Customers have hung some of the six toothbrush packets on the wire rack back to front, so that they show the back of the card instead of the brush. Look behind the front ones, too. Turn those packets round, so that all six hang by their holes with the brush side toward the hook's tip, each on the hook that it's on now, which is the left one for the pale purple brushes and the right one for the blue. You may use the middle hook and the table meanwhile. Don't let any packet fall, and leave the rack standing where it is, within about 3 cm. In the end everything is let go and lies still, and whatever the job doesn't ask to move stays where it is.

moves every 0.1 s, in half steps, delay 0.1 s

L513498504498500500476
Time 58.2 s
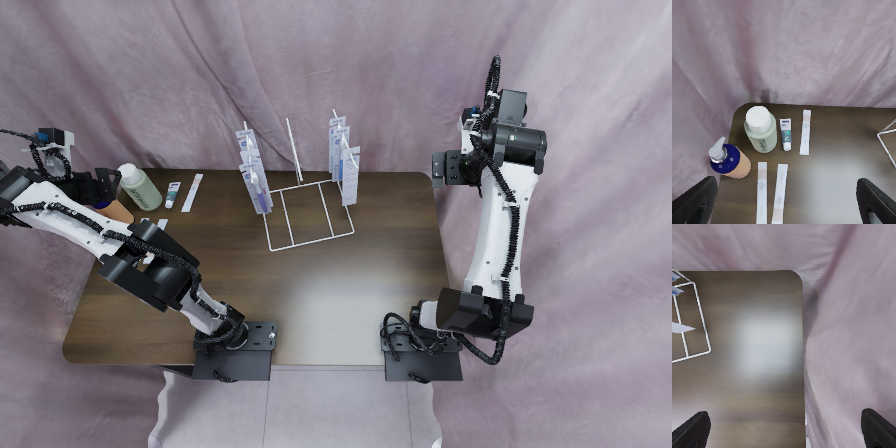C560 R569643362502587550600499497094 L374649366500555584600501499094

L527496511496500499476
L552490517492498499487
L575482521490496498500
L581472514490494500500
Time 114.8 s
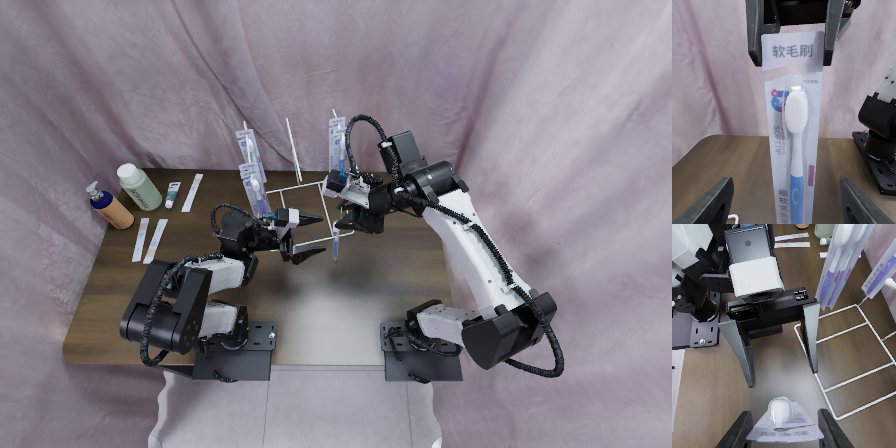C560 R509653341426567510513500599041 L500674346599496511511509401071

R501504492494500501500
R501504492494500501500
R501502492
R501504492
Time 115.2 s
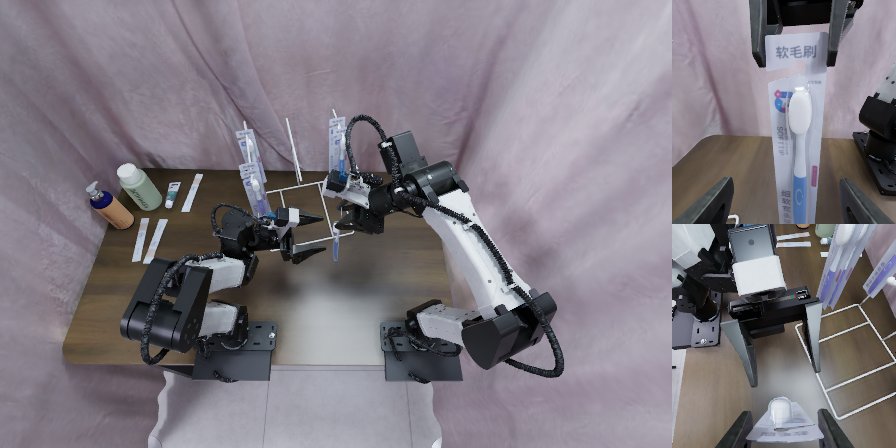C560 R509653340426567509513501599041 L501674346599496511511509401071

R503504494
R501502496498500500500 L521502498498510502495
R500500500500500500500 L541502495496520501495
L556504494493526503494
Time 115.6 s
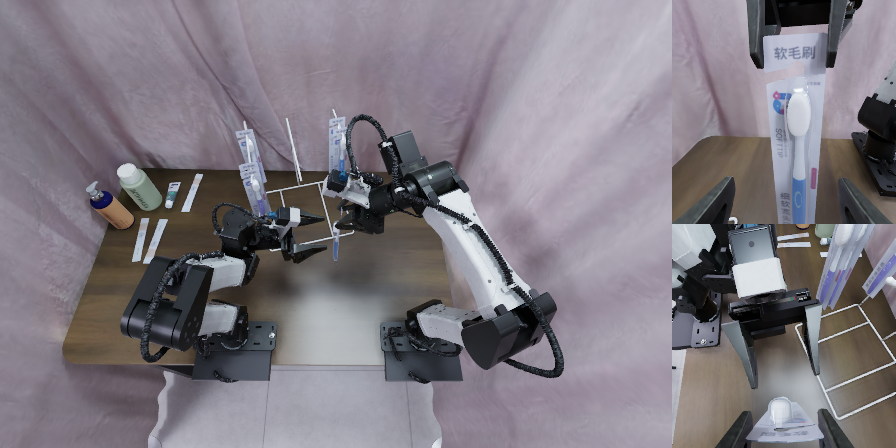C560 R509653340426567509513501599041 L502674346600496508508509401068

L556506494493524503494
L542504493496518501495
L529506495496512501500
L513506498498506502500
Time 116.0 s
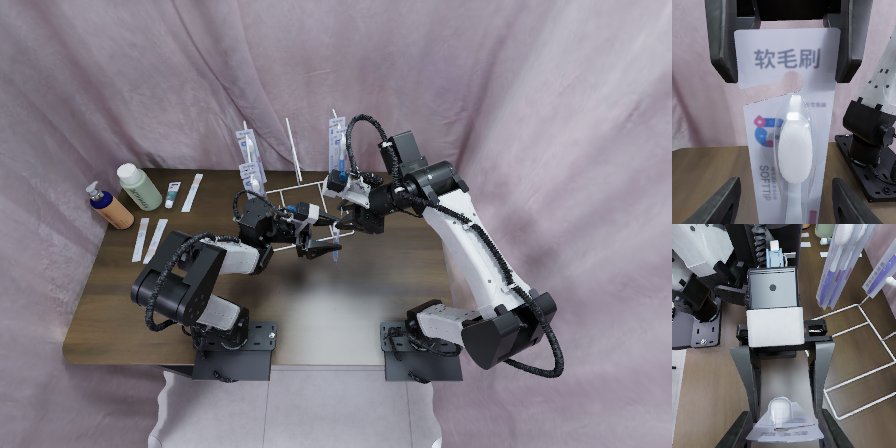C560 R509653340426567509513501599041 L512674344600497494494505400061

L504502499
L500500500500500500495
L500504498500500502495
L500504498500500502494
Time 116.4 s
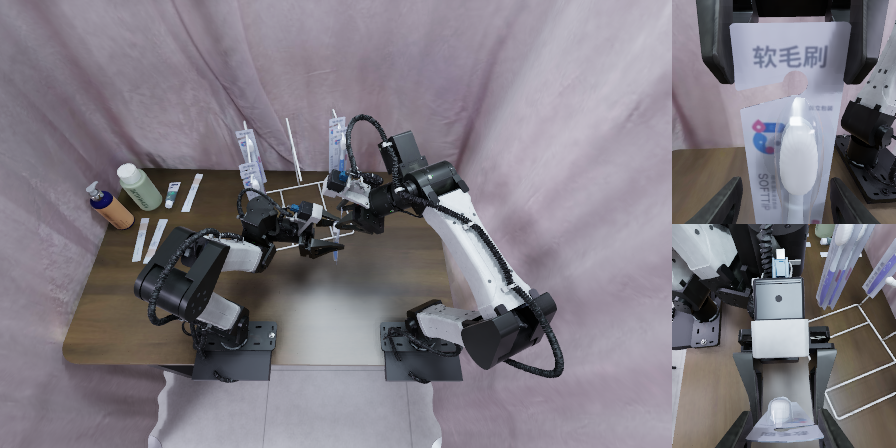C560 R509653340426567509513501599041 L513674345600497493493505400057

L500504498500500502494
L498504498500500502494
L498504498500500502494
L498502498500500500494
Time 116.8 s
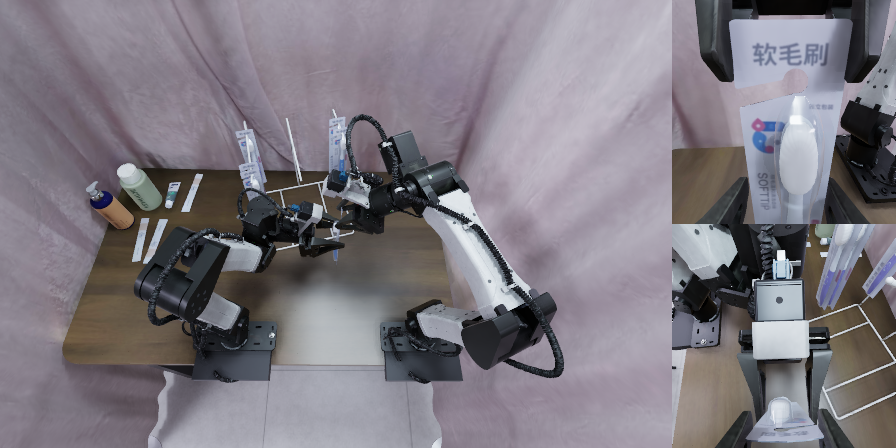C560 R509653340426567509513501599041 L513674344600498493493505400050

L498500498500500500494
L498500498500500500494
L498500498502500500494
L498500500502500500494
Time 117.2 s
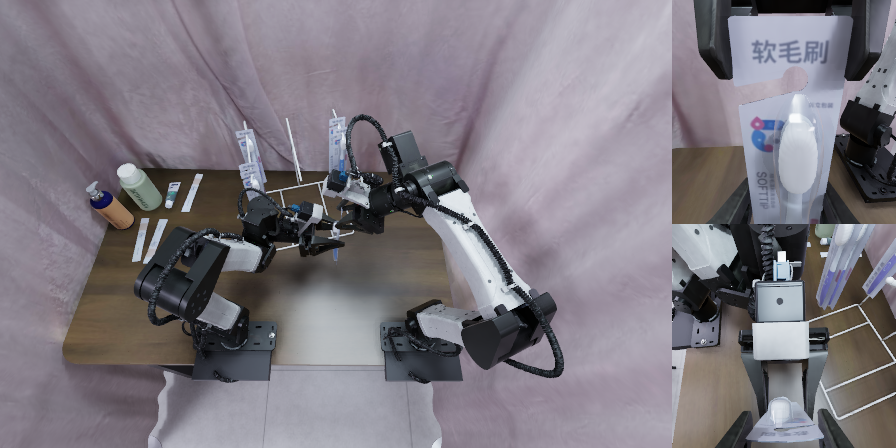C560 R509653340426567509513501599041 L513675344600498492492505400041

L500500502502498500494
L500500502500498500495
L500500502500498500495
R500500500500500500539 L500500502500498500507
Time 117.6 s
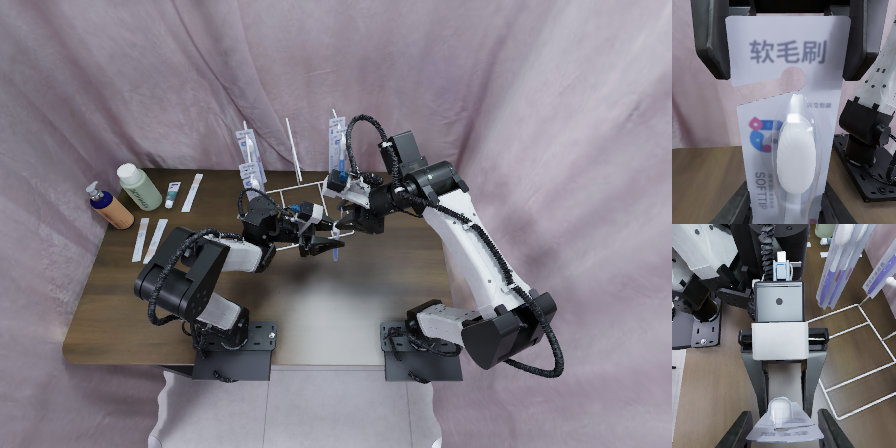C560 R509653340426567509513501599041 L513675344600498492492505400041

R500500500500500500539
R500500500500500500523
hold
hold
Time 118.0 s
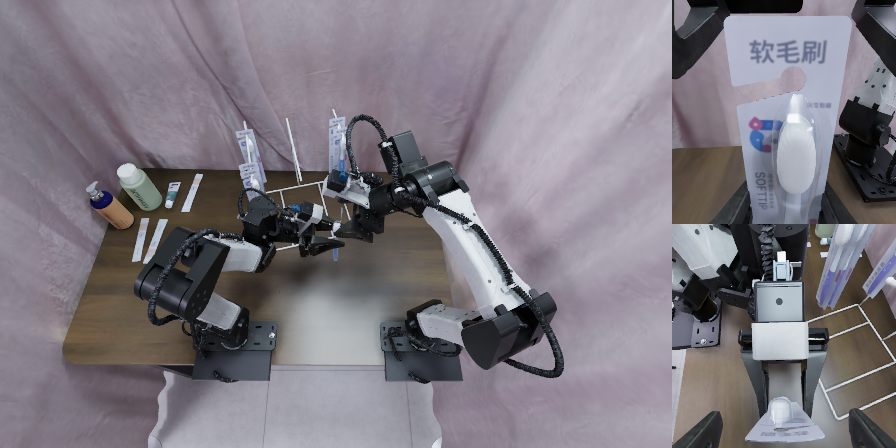C560 R509653340426567509513501599078 L513675344600498492492505400041

hold
R517484505499510504500
R535468508499518508500
R555450510500530512500
R564434503502534514500
R549436497502528514500
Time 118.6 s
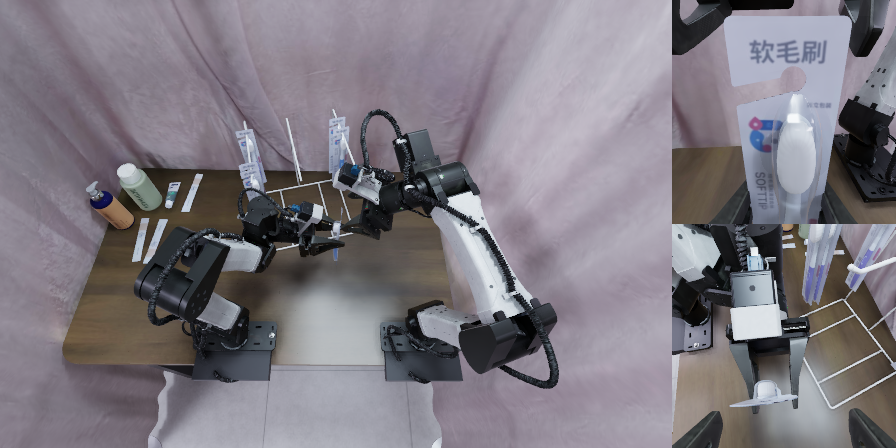C560 R517649343426564520526500596078 L513675344600498492492505400041

R549448500500532514500
R553464509496538511500
R563474521498546512500 L506498501500496500500
R565478526500550510500 L514496502500490500500
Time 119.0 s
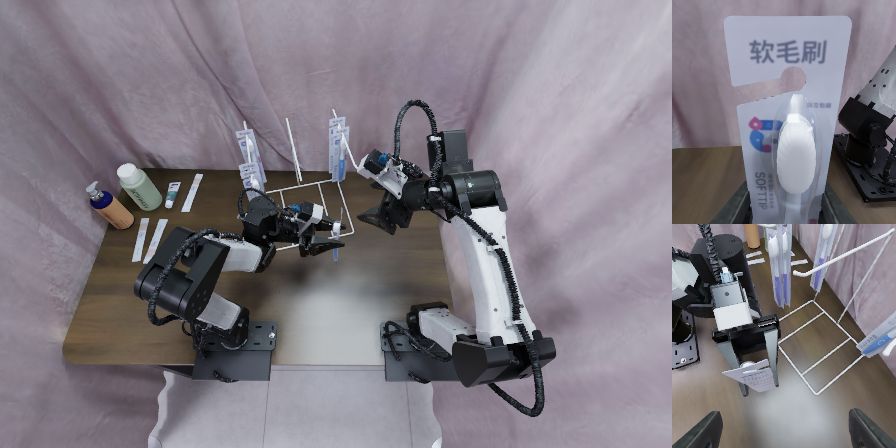C560 R524643345427560534542500591079 L513675344600498492492505400041

R564484528501550508500 L531492508500476500500
R567494534503550509500 L542488514500464500500
R572502541503552507500 L545488520498452500500
R577504546505556505500 L540494527496442501500
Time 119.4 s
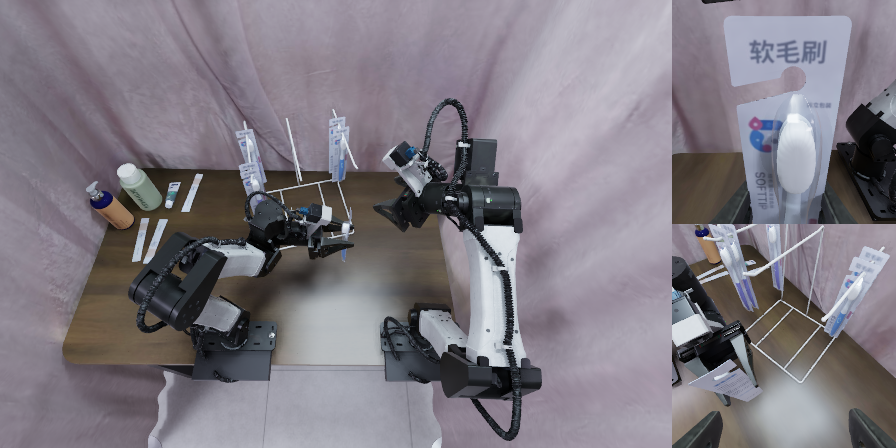C560 R533641347435556551563502578079 L519672343600497499499506400041

R579500545508556501500 L527500531496436501500
R585496546510558502500 L514502533495432503500
R590496542512558500500 L500504536495430503500
R592496541512560502500 L490502535497428504500
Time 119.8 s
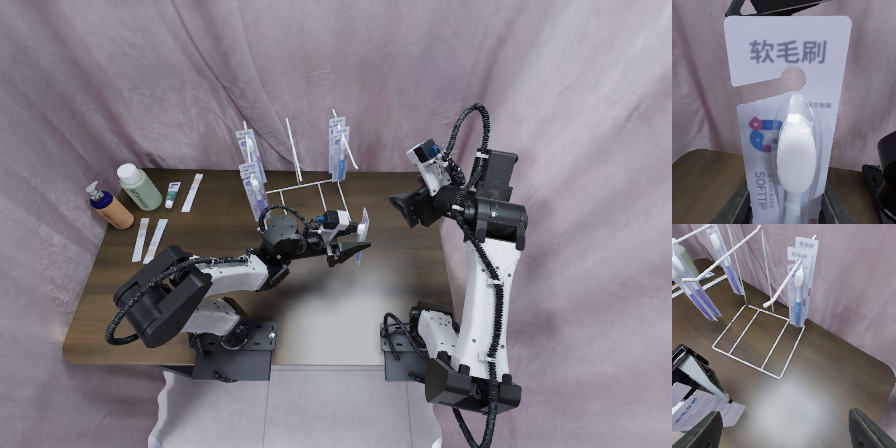C560 R543642351449554567581504559079 L526670342598497522522504403041

R595494535514560500500 L479502539498428502500
R598490532516560501500 L471502540498428502500
R599486526516560501500 L463500546500428502500
R600484520518560501500 L459494548500430502500
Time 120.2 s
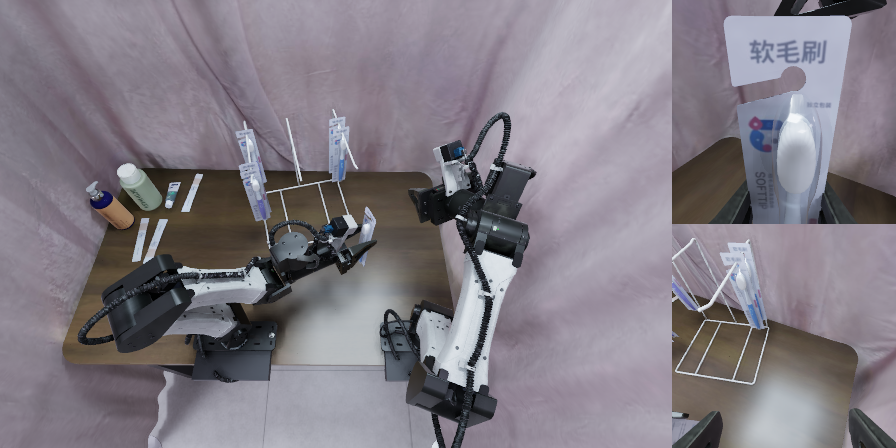C560 R556643354470550582595504532079 L526669344586499551551504414041

R588484518516552501500 L457486549500430500500
R577484514514544500500 L458474552502432498500
R554484514513530498500 L464460553505432495500
R538484513511520496500 L468454555505434495500
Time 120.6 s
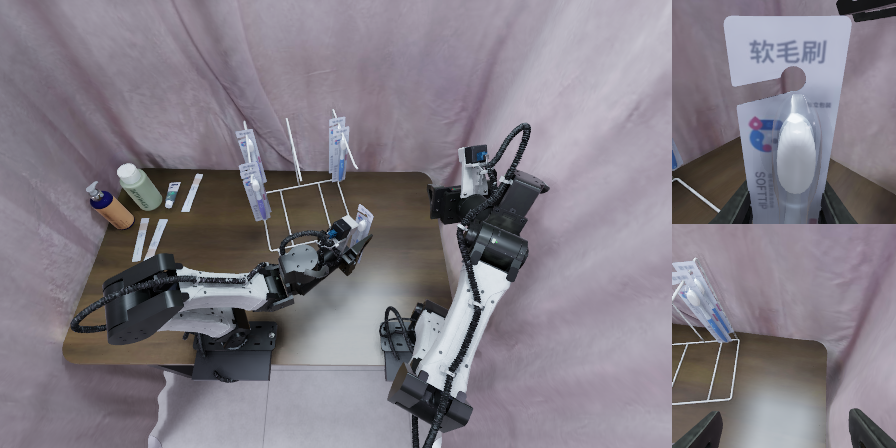C560 R564642354485545588599505515079 L522670347571501571571505430041

R528488513507514495500 L474464556503434496500
R525490510507514495500 L476472555502436498500
R525490510507512495500 L480478555500436500500
R525490510507512493500 L484480554500438498500
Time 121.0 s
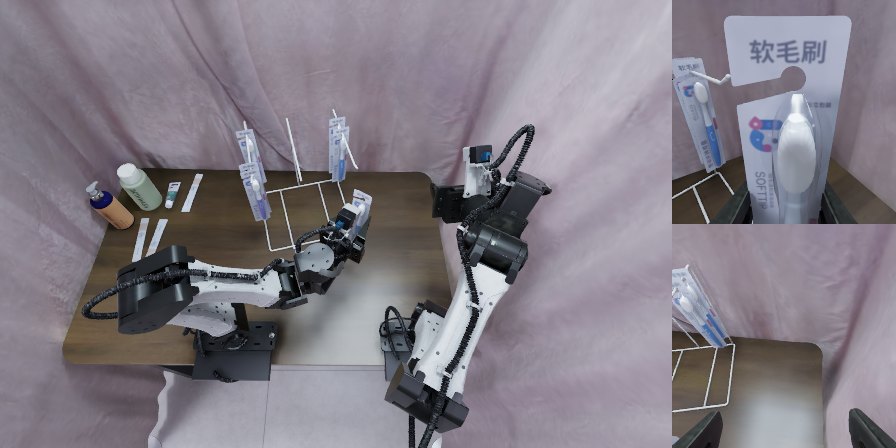C560 R565642354487544589599506512079 L519664355544499590590505456041

R523490510505512493500 L487484551500438498500
R523490510505512493500 L488490547500440498500
R523490510505510493500 L489498541500440498500
R523488510507510495500 L487500536501440496500
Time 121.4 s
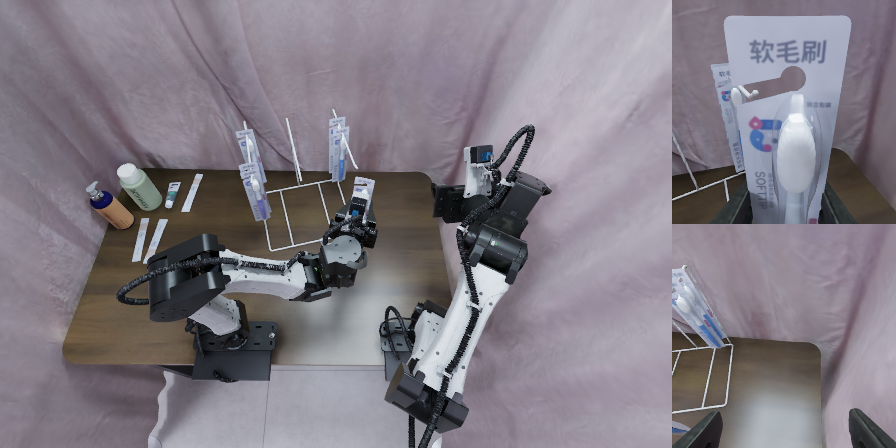C560 R565642354488544589599505511079 L519662361521499598598506479041

R523488510507510495500 L488506532501440496500
R521488510507510495500 L487510526501444496500
R521488510507510495500 L485510518503456496500
R521490510507510495500 L483510515501470496500
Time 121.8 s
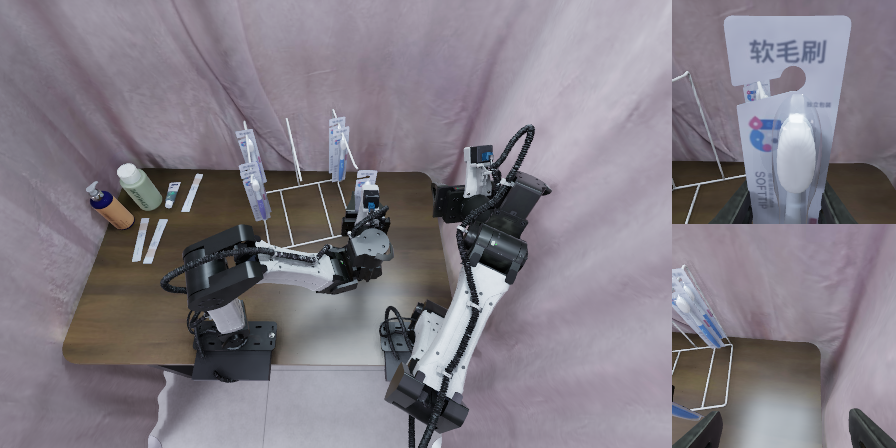C560 R565642354488544589599506511079 L519663366492499600599507508041

R521490510507508493500 L481510515501480496500
R521488510507508493500 L489506518501486496500
R519488509507508493500 L490512523500488498500
R518488511507508495500 L491516527500488500500
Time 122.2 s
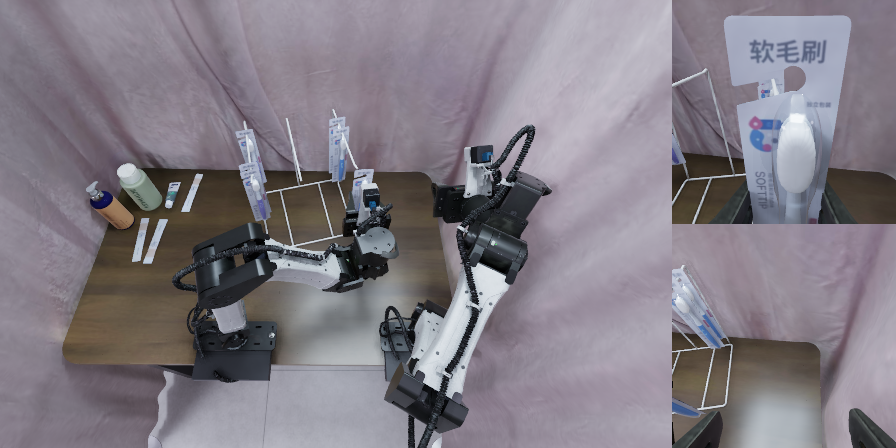C560 R565642354488544589599506511079 L517663367486499599599506514041

R518488511507508495500 L494516523500492500500
R518488511507508493500 L497510516500494498500
R519488509507508493500 L500506512
R519488509507508493500 L500506510
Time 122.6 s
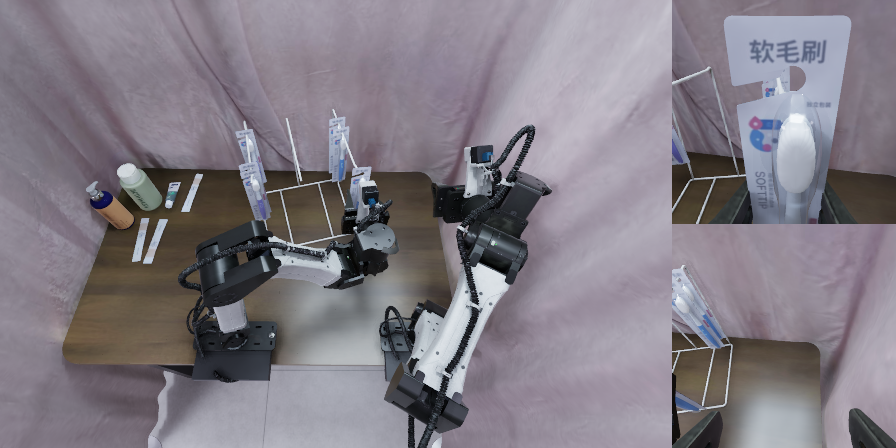C560 R565642354488544589599506511079 L516664369484499599598507516041

R519488509507508493500 L500506510
R519488509507508495500 L501506508
R519488509507508493500 L500506510
R517492509505508495500 L500506510
R517494507505508495500 L501506508
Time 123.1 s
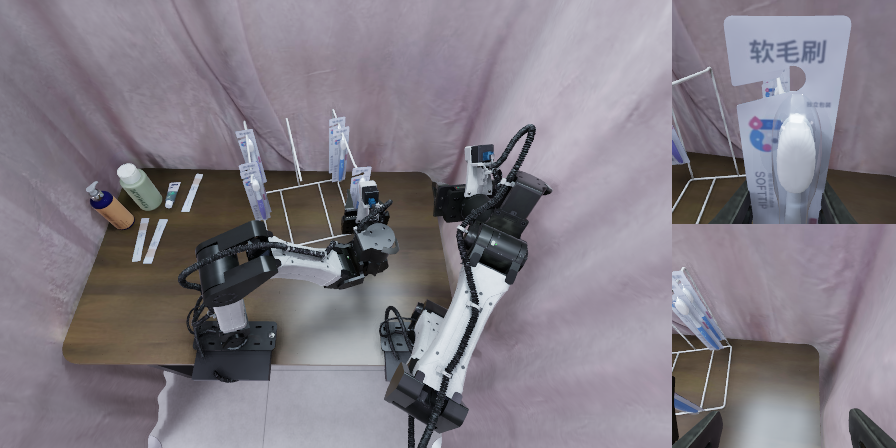C560 R565641355488543589599505511079 L516664369484499599598507516041

R517494507503508496500 L500506510
R515494507503508496500 L500506510
R515494507503508496500 L500506510
R515494507503508496500 L500506510
R515494507505508497500 L501506508
R515494507505508497500 L501506508
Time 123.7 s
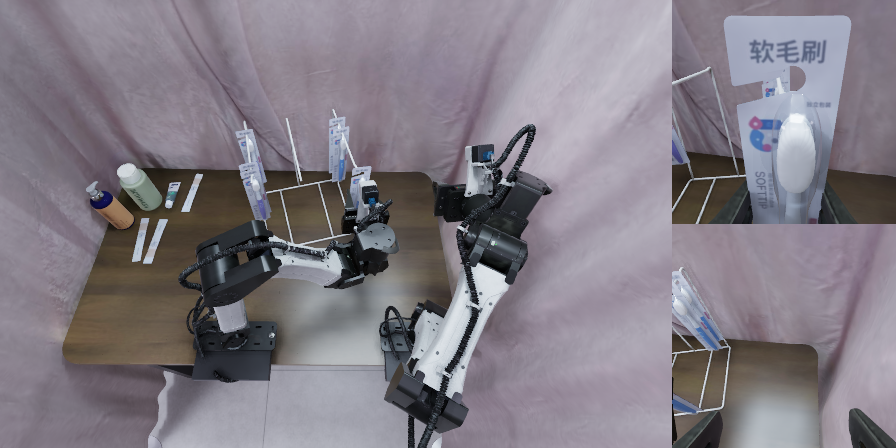C560 R566641355489543590599504510079 L516665369483499599598507517041

R513494506503506496500 L501504504
R509496506503504496500
R509496504
R509496504
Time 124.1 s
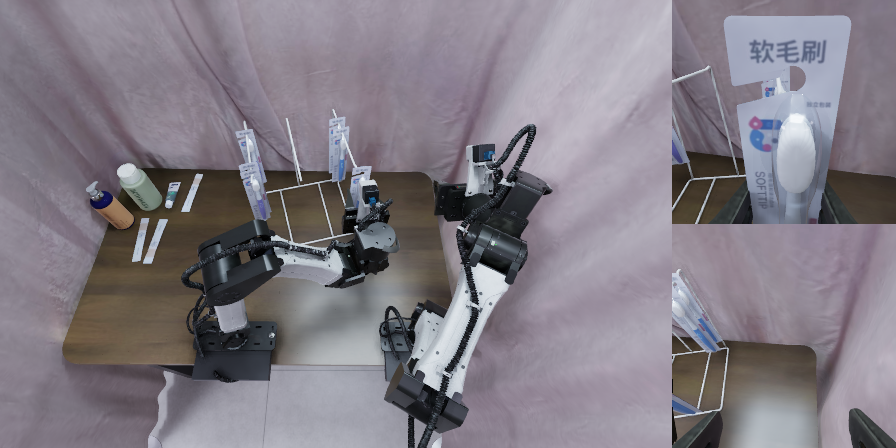C560 R566641355490543590599504509079 L516665370483499598598507517041

R509494504
R509496504503504496500
R509496504503504496500
R509496504503504496500
R509496504503504496500
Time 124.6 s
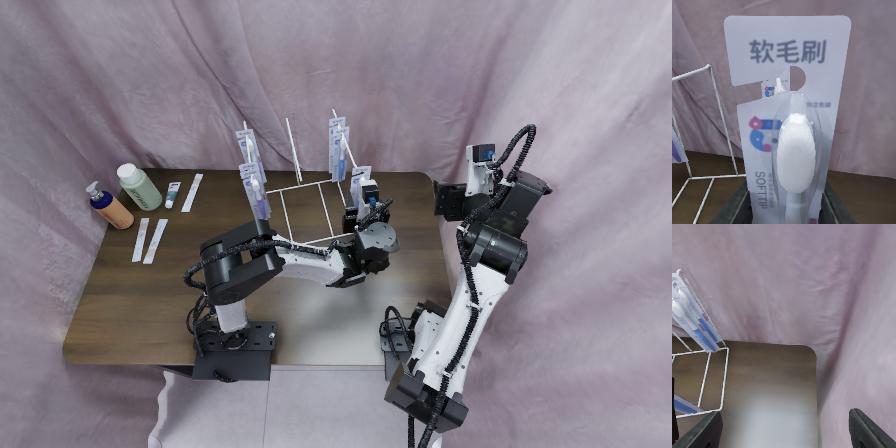C560 R566641355490543590599504509079 L517665370482499598598506518041

R509496504503504496500
R509496504
R508498503
R506500503
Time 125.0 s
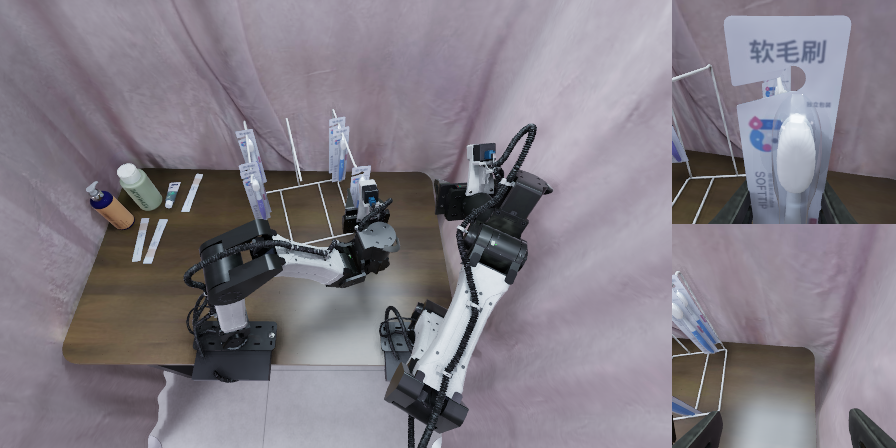C560 R567641355491542590600503509079 L516665370482499598598505518041

R504500501
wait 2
L497504504500498502500
L494508509499496504500
L494510511
